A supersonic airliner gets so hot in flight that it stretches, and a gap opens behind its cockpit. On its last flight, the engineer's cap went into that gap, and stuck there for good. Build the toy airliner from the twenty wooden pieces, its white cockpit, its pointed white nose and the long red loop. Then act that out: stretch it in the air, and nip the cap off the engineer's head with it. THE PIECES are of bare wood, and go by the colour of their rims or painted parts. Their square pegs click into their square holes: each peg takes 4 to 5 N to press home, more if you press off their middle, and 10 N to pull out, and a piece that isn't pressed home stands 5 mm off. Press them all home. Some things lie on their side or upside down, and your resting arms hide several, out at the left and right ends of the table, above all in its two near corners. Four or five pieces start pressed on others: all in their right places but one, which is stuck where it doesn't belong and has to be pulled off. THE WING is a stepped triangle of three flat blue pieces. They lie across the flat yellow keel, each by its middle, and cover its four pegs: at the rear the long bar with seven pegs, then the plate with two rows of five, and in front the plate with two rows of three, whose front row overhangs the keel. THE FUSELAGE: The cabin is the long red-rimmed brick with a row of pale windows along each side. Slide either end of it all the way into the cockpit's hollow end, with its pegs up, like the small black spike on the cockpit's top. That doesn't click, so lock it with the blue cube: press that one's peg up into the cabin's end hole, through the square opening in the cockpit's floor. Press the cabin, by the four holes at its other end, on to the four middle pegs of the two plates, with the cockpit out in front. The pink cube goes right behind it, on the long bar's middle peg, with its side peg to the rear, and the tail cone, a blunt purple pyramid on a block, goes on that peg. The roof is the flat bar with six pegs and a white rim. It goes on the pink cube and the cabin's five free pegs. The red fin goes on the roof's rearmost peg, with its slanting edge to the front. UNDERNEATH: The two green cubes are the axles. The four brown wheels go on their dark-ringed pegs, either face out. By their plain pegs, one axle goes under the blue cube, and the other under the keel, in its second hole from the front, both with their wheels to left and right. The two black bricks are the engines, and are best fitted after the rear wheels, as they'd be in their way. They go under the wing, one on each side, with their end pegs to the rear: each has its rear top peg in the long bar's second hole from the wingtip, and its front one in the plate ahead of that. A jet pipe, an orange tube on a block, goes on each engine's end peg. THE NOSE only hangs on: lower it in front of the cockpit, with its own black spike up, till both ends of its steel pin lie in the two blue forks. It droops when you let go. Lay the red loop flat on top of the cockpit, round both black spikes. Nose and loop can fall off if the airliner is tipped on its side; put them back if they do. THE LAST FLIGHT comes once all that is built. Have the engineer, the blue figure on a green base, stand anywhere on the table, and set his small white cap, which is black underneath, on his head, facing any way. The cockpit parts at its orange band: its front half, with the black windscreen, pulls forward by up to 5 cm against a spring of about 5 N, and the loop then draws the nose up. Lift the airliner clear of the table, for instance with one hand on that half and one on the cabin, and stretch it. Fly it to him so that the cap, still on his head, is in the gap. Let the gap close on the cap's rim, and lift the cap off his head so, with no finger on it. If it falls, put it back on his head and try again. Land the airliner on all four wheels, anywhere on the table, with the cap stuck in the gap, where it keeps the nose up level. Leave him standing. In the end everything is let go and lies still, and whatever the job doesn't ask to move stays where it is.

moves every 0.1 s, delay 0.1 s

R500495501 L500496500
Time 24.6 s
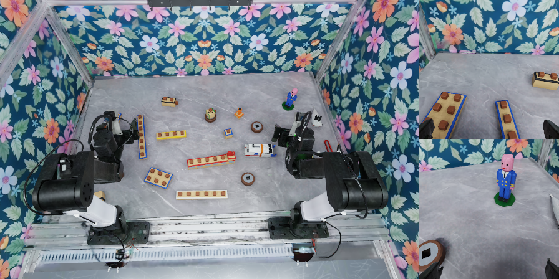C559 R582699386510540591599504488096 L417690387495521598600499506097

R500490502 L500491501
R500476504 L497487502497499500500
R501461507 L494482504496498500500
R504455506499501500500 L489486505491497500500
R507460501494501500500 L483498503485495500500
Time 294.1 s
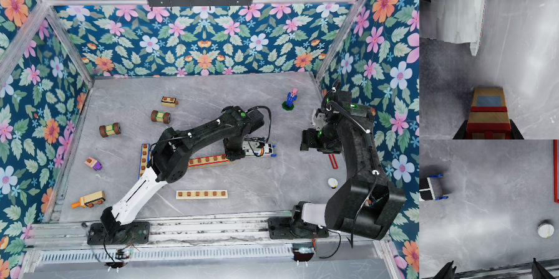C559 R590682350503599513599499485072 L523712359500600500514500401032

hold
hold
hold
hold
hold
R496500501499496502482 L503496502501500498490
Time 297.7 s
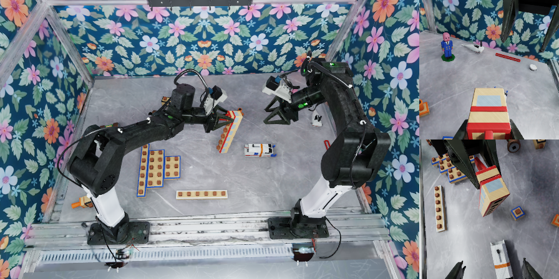C559 R547661371428569503520517596054 L520667376595526516521482404032

R467476507516482518500 L491469490519514478490
R474480503512487515500 L493477489516512483490
R476486501508490513500 L496485489513509488490
R478491499505492511500 L498491490511507492490
R477494498503493510500 L498497491508506494490
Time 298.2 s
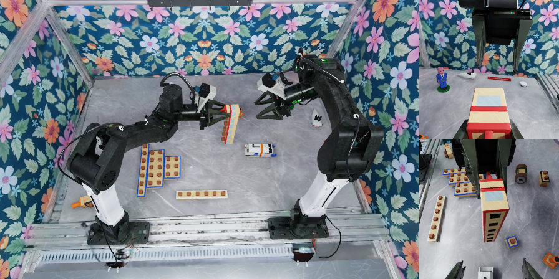C559 R539657374418558500502503600054 L517659374600505508508493401032

R482496497501495508500 L498500494507504496490
R484495496500497507500 L498501496506503496490
R486494496500499505500 L498502497505502497490
R486492495500499505500 L498503498504502497490
R485491494500499504500 L498503498504502497490
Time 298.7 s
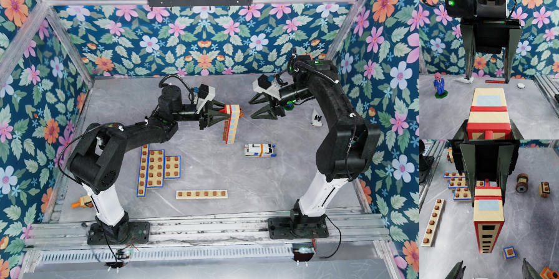C559 R535658374416555498498499600054 L517658373600503505505496400032

R486490493500500504500 L498503498504502497490
R487490492499500504500 L498504499504502498490
R489490492499500504500 L498504499504502498490
R490489493499500504500 L498505499504502498490
R491489493499500504500 L498505499504501498490
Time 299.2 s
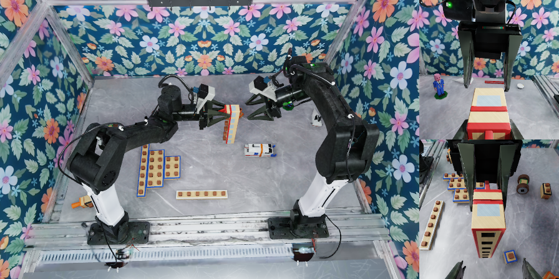C559 R533659374416555499498499600054 L517657373600502505505496400032

R492488492499499504500 L499504499504501498490
R493488491499499504500 L499505499504501498490
R493488491498499504500 L499504499504501498490
R493488491498499504500 L499504499504501498490
R493488491498499504500 L499504499504501498490
R493488491499499504500 L499505499504501498490
R493488491499499504500 L499504499504501498490
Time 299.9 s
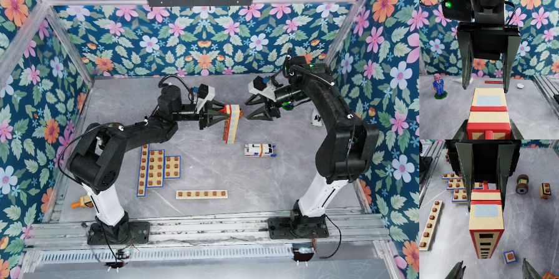C559 R532659374416554499498499600054 L517657373600502504505496400032

R494489492499499504500 L499504499503501498490
R495490493499499503500 L499501499504501498490
R495492494498499503500 L499501499504501498490
R495492494499499503500 L499501499504501498490
R495492494499499503500 L499501499504501498490
R495492494499499503500 L499501499504501498490
R495492494499499503500 L499501499504501498490
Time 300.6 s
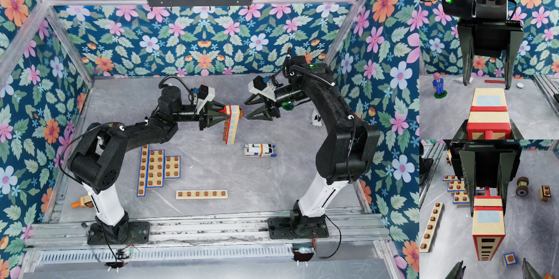C559 R532658374416554499498498600054 L517658373600502504504496400032

R495492494499500503500 L499500499503501498490
R495492494499499503500 L499499500503501498490
R496493495 L499498500
R497494496 L499498500
R497494496
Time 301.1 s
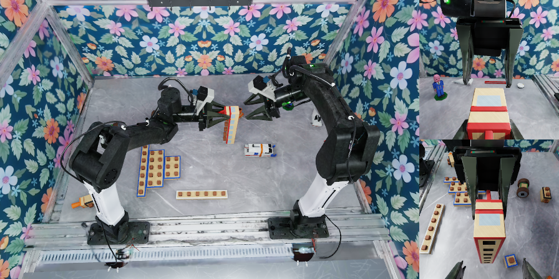C559 R531658373415553499498499600054 L517659373600501503503499400032

R497494496
R497494496
R497494496
R492496495500500501500
R486497493501500500500
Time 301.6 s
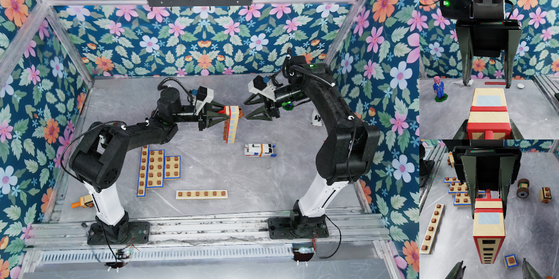C559 R531657373415553498497499600054 L517658373600500503503500400032

R483501494
R483504498
R490505503
R493508506
R495507507500502499500
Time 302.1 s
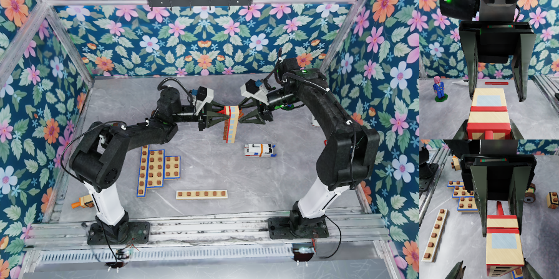C559 R525658370415552497496500600054 L517658373600500503503500400032

R495509507499501499500
R496508506
R496510505
R494511505
R494512504
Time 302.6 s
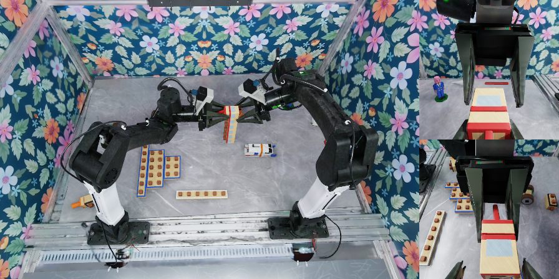C559 R523659371414551497496499600054 L517658373600500503503500400032

R495511504
R497510505
R498509505
R499509504
R499509504
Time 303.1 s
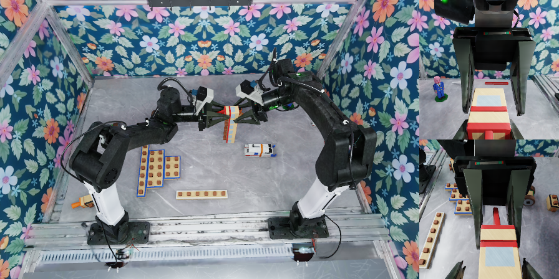C559 R522660371414551497496499600054 L517658373600500503503500400032

R500509504
R500508504
R500508504
R500508503
R500508504
R500508503
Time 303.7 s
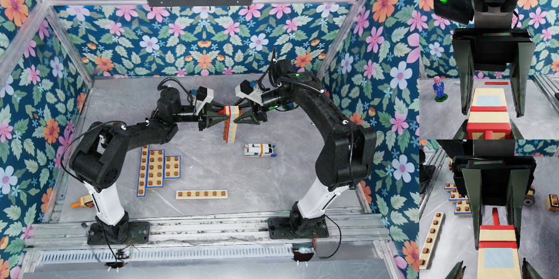C559 R521660371414551497496499600054 L517658373600500503503500400032

R501508503
R501508503
R501508503
R501508503
R501508503
R500507502
R500505502
R500503501
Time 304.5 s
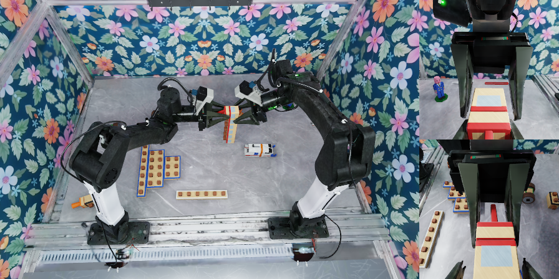C559 R522662372415552497497500600054 L517659373600500503503500400032

hold
hold
hold
R500500500499500500460
R500500500499500500460
R500500500500500500466
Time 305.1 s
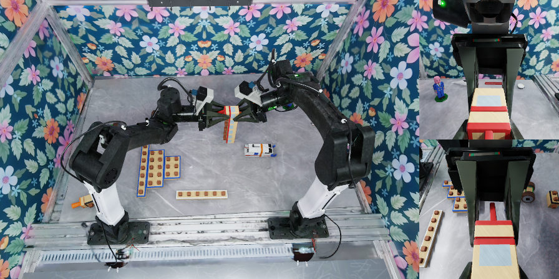C559 R522662372415553497497500600034 L517659372600500503503500400032

R500500500500500500469
R500500500500500500469
R500500500500500500469
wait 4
R504501502500501499490 L497500503500499500490
R507503503499502498490 L495500505500498500490
R509504504499503497490 L493500507
R509504504500503497490 L493500507
R510504504499503496490 L491500508500497500490
R513505505499504496490 L489500510500496500490
R515507506499505495490 L487500512500496500490
R517507506499506494490 L486500513500495500490
R517507506499506494490 L486500512500495500490
R517507506499506494490 L487500512500495500490
R516506506499505495490 L487499512500496500490
R516506505499505495490 L487499512500496500490
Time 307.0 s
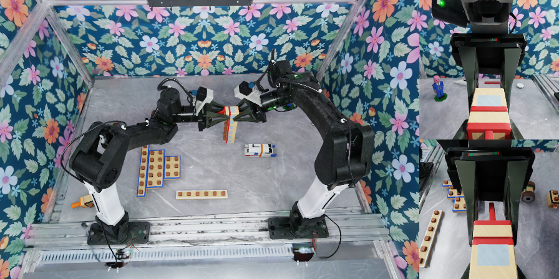C559 R522662372415553497497500600032 L517659373600500503503499400032

R516506505499505495490 L487499512500496500490
R517506506499505494490 L487499512500496500490
R517506505499505494490 L487499512500496500490
R517506506499505494490 L487499512500496500490
R516506506500505495490 L487499512500496500490
R519506508500506494490 L484500514499495501490
R521506508500507494490 L482501515499495501490
R524507509499508493490 L480502517499494501490
R523506508499508493490 L481502517499494501490
R523506508499507493490 L481502516499494501490
R523506508500507493490 L481502516499494501490
R523506508500507494490 L481502516499494501490
R523506508500507494490 L481502516499494501490
R523506508499507494490 L481502516499494501490
R523506508499507494490 L481502516499494501490
R523506508500507494490 L481502516499494501490
R525507509499508493490 L480500515500495501490
R528509510498509492490 L479499515501495500490
R528509510498510492490 L479498515501495500490
R528509510498509492490 L479498515501495500490
R519506505499506494490 L488494509502497500490
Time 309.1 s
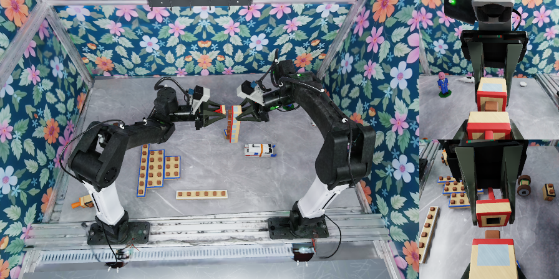C559 R526664375417556502503501600032 L512660376600501507507499400032

R506500499 L499494498
R501497498 L503494494
R500496497 L503494494
R500496497 L503494494
R500496497 L502494494
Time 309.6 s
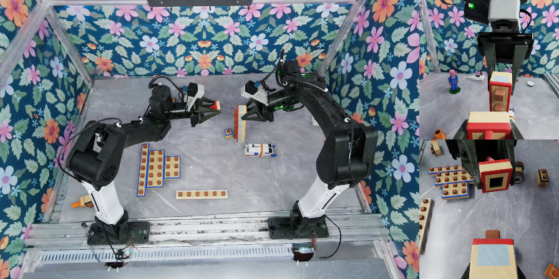C559 R530666376420560505507501600032 L510660379599501511511499401032

R500495497 L503494494
R500495497 L502494495
R500495497 L501494495
R500495497 L501494495
R500495497 L501494495
R500495497 L501494495
R500495498 L501494495
R500495498 L501494496
R500495499 L500495497
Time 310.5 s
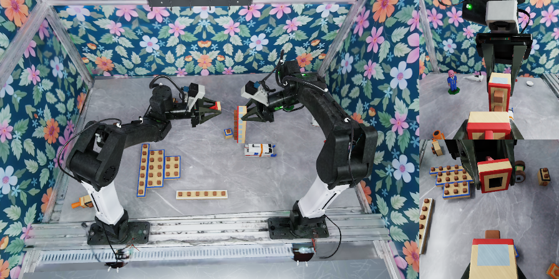C559 R530666376420560504507502600032 L510660378600501510510499400032

R499495500 L500497498
R499495500
R500495500
R500495500 L495492497502501499490
R500495500 L489485495504501498490
R499495500 L485490496502498500490
R499495500 L484499498499496503490
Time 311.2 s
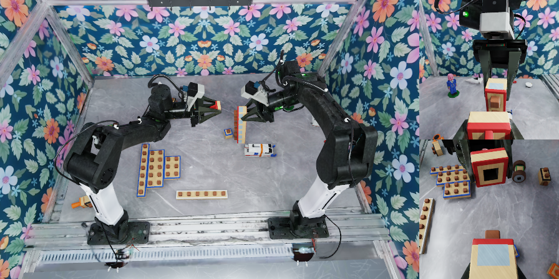C559 R530666375420560504507503600032 L510656377600500509509502400032

R500495500 L486512495494494508490
R499495500 L490522491490493512490
R499495500 L490531484487492516490
R499495500 L488536482486490520490
R499495500 L486542477486491523490
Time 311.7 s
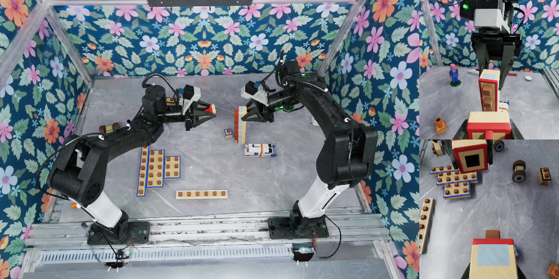C559 R530666375420560504507503600032 L505657372598510515516498401032

R500495500 L483547474486492525490
R499495500 L485542481488493520490
R499495500 L482543479489495520490
R500495500 L479543476489496521490
R500495500 L480538475491497519490
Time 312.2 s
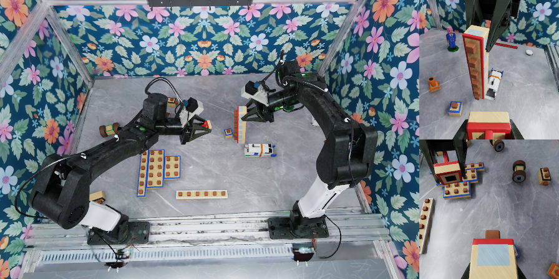C559 R530666375420560504507503600032 L500667362592534520524491403032

R499495500 L480536472492498520490
R499495500 L479538470491499521490
R500495500 L481536473492500520490
R500495500 L484535474492501521490
R499495500 L486533474493501523490
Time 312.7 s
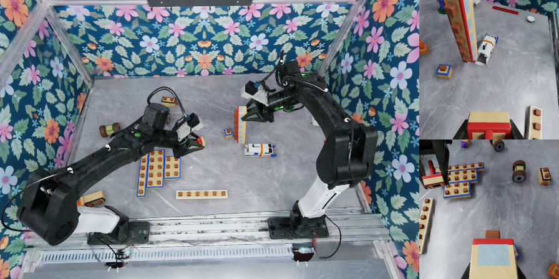C559 R530666375420560504507503600032 L494677352582555517527489404032

R499495500 L488538472493503526490
R500495500 L489539473494503528490
R500495500 L487538476495504528490
R499495500 L485540477495504529490
R499495500 L480539478496505530490
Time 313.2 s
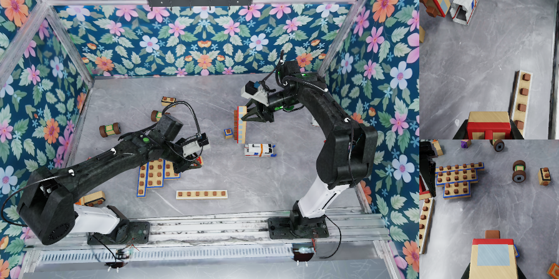C559 R530666375420560504507503600032 L492689340563577508524490403032

R499495500 L478535478497506530490
R499495500 L476530479499507530490
R500495500 L474527479499507530490
R500495500 L472524480500508530490
R500495500 L469522482501509530490
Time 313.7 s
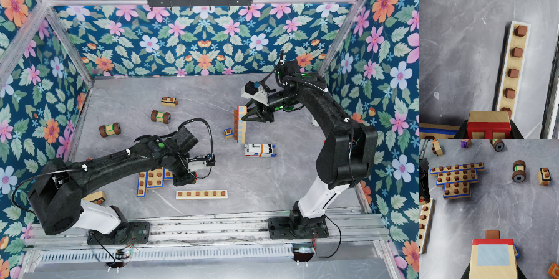C559 R530666375420560504507503600032 L486699330534594501515495401032

R500495500 L469519485501509528490
R499495500 L471516487502508526490
R499495500 L477512492501505520490
R500495500 L482512495501504515490
R500496500 L485513498500502511490
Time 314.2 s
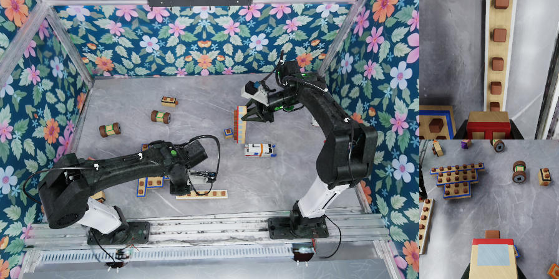C559 R530666375420560504507503600032 L479704324509600501504501400032

R500496500 L487514497500502510490
R499496500 L487516495499502510490
R500496500 L487516494498501509490
R500496500 L488516495497499507490
R500496500 L489516496497498506490
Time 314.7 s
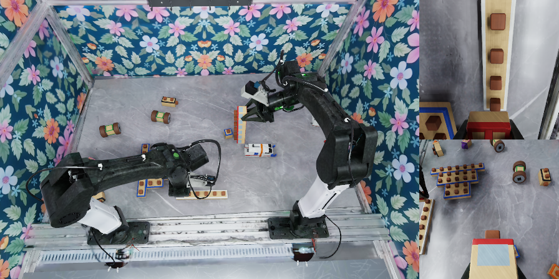C559 R530666375420560504507503600032 L477706323503600503501503400032

R500496500 L491515497497498505490
R500496500 L492515497497498505490
R500496500 L493513498497498505490
R500496500 L492512497497498505490
R500496500 L492511497497498505490
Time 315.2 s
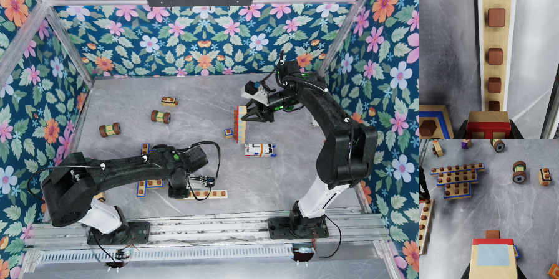C559 R530666375420560504507503600032 L477708323503600503501503400032

R500496500 L492510497497498505490
R499496500 L492509496497498505490
R500497500 L492509496497498505490
R500498501 L491509496497498505490
L491509497497498505490
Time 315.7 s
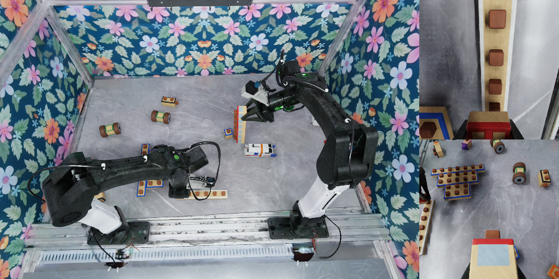C559 R529666375420559504507502600032 L477709323503600503501503400032

L491509497497498505490
L492509496497498505490
L492509496497498505490
L491509496497498505490
L491509497497498505490
L491509497497498505490
L492508496497498505490
L492508496497498505490
L491508496497498505490
L491508497497498505490
L492508497497498505490
L492508497497498505490
L492508497497498505490
L492508497497498505490
L492508497497498505490
L492508497497498505490
L493507496497498505490
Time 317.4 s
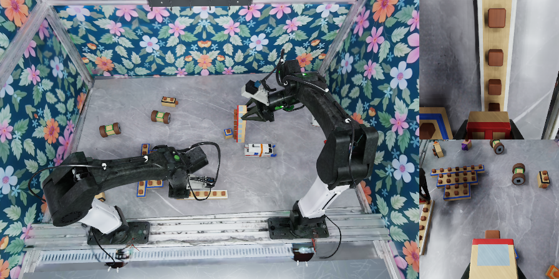C559 R529665375420559504506502600032 L477709323502600503501503400032

L494505497498499504490
L495503498499499502490
L496501498
L496501498
L497500499
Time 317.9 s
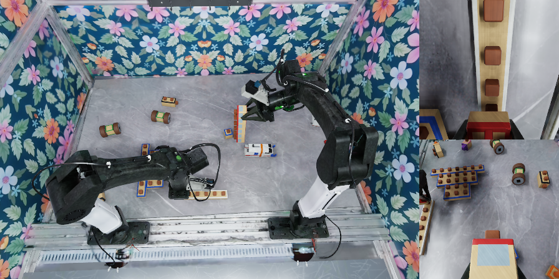C559 R529665375420559504506502600032 L476711322500600501501501400032

L497500499
L496501499499500501490
L494502499
L494503499
L495504500
L498503500
L499503501
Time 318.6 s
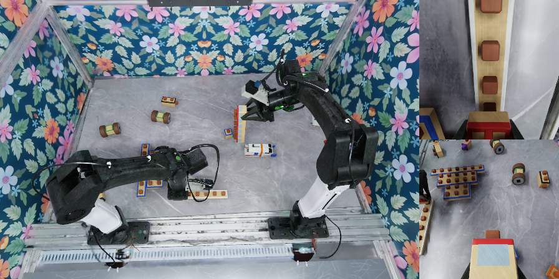C559 R529665375420559504506502600032 L475712322499600500502500400032

L499504501
L499504501
L499503501
L500503501
L499503501
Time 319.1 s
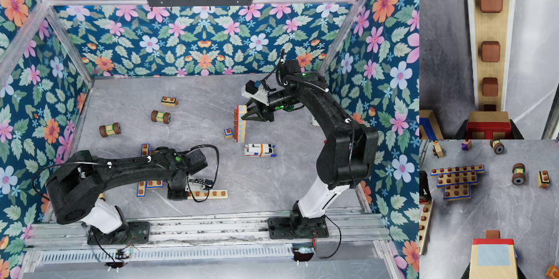C559 R529665375420559504506502600032 L475712322499600501502501400032

L499503501
L499502500
L499502500
L499502500
L499502500
L499502500
L498502500
L498501500
L499501500
hold
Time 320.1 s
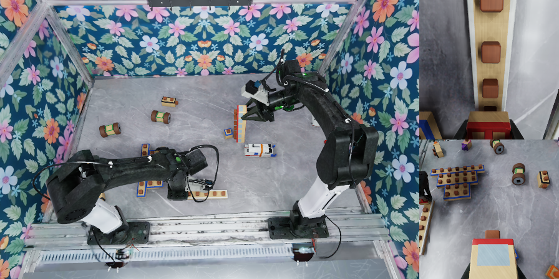C559 R529665375420559504506502600032 L475713322499600500501500400032

hold
L499503500499500501490
L498505499499500502490
L497507498498500503490
L497507498498500503490
L497507498498500503490
L496507498498500503490
L496507497498500504490
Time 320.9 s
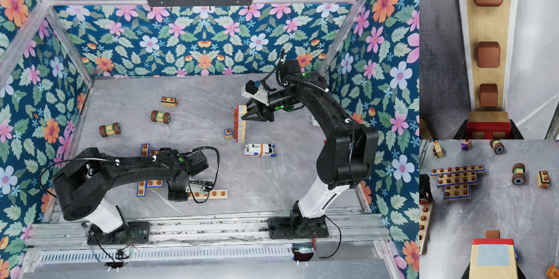C559 R529665375420559504506502600032 L474716322496600498501498400032

L495509497497500504490
L495508497497500504490
L495506497498500504490
L497501498499500501490
L499496500501500499490
L499496500
L499496499
L499496499
L499496500
L499496500
L499496499
L499496499
L499496500
L499496500
L499496500
L499496499
L499496499
L499497500
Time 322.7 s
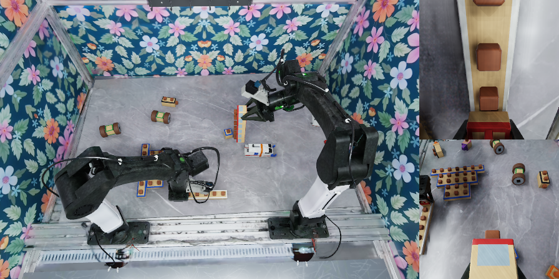C559 R529665375420559504506502600032 L474716322495600498501498400032

L499498499
hold
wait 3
L498503498
L496507498500500499490
L496507498
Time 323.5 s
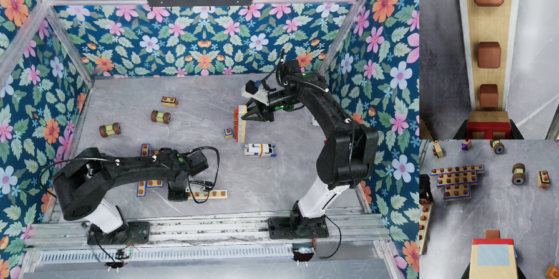C559 R529665375420559504506502600032 L474716322496600499501499400032

L495508497
L493509496
L493509496498500503490
L491511494497500504490
L489513493496500506490
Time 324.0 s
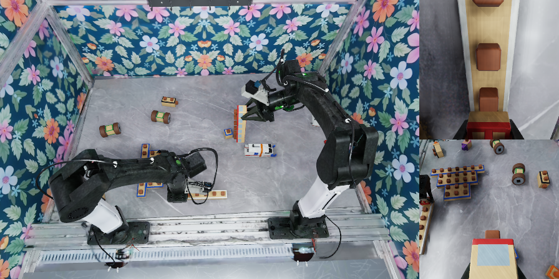C559 R529665375420559504506502600032 L474717321499600500501500400032

L489513493496500506490
L489512493496500505490
L489512493496500505490
L489512493496500506490
L489512493496500506490
L489512493496500506490
L489512493496500505490
L489512493496500505490
L489512493496500506490
L494506497498500503490
L500500501500500500490
L500500500500500500522
L500500500500500500522
L500500500500500500519
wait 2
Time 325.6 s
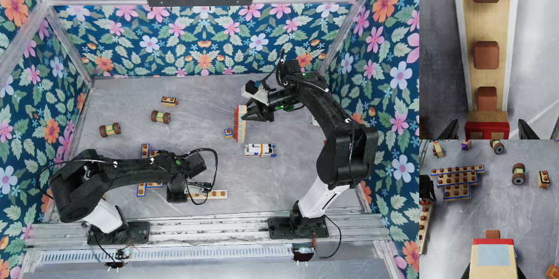C559 R529665375420559504506502600032 L473717321498600500501500400052

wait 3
L504491503501500498500
L507482505503500496500
L507472504503500496500
L507465504502500497500
L504460503500499496500
L500460501498499496500
R503499502500500501490 L502463503497497491500
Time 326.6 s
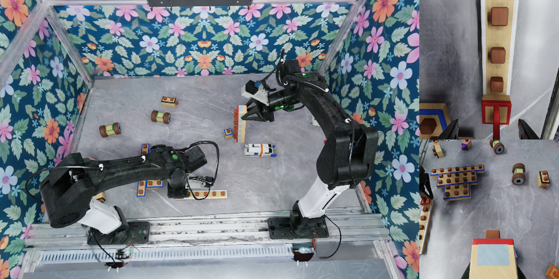C559 R529665375420559504506502600032 L476707323504600503502503400052

R505497505501499502490 L506467507497496486500
R505487501505498503490 L507477508496494482500
R505480496509497503490 L507485508495494480500
R492484489512493502490 L509486510497495477500
R481484483514490502490 L512485513498496475500
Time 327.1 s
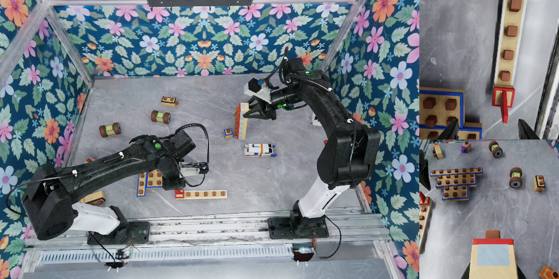C559 R531662376419558506505497600032 L476697327521598502512500401052

R471483480517488502490 L515480516501497472500
R463485478517487502490 L517475519504498471500
R461484480518488503490 L515472519506499471500
R463482483520489504490 L514470519507500472500
R473486490516492504490 L513475515506501478500
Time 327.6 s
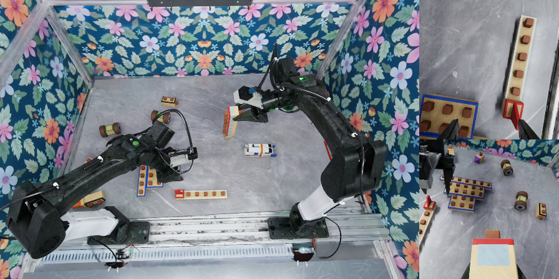C559 R519655367416554503489478597032 L476691334548588508521498402052

R473485492516493504490 L511474514508502479500
R471485492516493505490 L509472515509502478500
R474488492514494504490 L506475513509502481500
R475486491514494505490 L507471517512503479500
R476485492514495506490 L509469520514503478500
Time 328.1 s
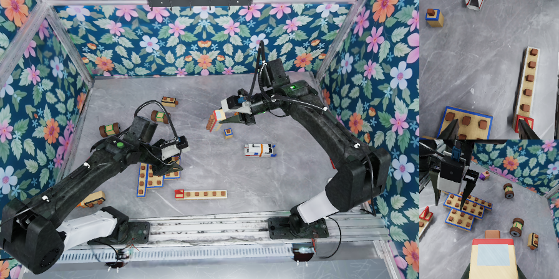C559 R508649360412548500478460589032 L476683340565574517525501403052

R479493495511496504490 L511475530513502477500
R483500498507497502490 L515480536513502476500
R491503504504500501490 L518482541515503476500
R495504506 L519481543518504476500
R496505506 L518475541522505476500
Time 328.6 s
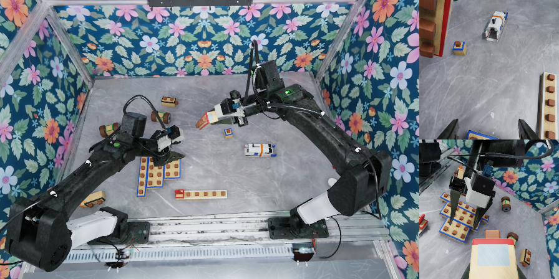C559 R502646357410544498474452584032 L478681351579556527528506404052

R497506506 L515469539526506476500
R497506505 L511468532527507477500
R497506505 L507467527528507478500
R497506505 L503468518529508480500
R497506505 L500468512530509481500
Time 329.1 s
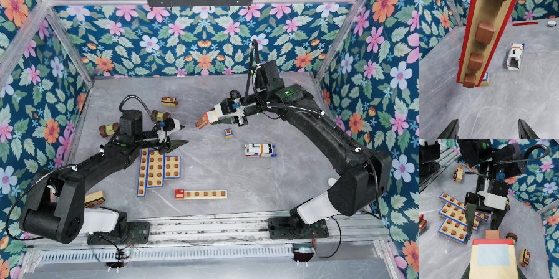C559 R502645357410543498474451583032 L480678364589530534529521407052

R497506505 L501470505529510484500
R497506505 L503472501528510486500
R497505505 L508472500524508490500
R498503505 L510474501520505492500
R499502504 L511476501516503494500
